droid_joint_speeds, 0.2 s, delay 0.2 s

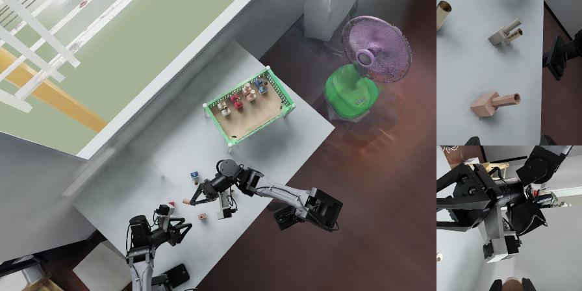R joints 37 88 49 25 -60 -95, 224 46 226, -13 98 -12, 13 14 98, 17. L joints -15 67 31 -30 59 10, 172 121 110, -2 -87 -48, -60 -38 70, 48. Camera 194 -35 1322, 15 -8 -99, -46 -89 0

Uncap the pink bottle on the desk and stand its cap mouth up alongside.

[-0.09, 0.07, -0.39, 1.13, -0.14, -0.21, 1.00, -0.17, 0.45, 1.13, -0.77, 0.00, -0.64, 0.47]
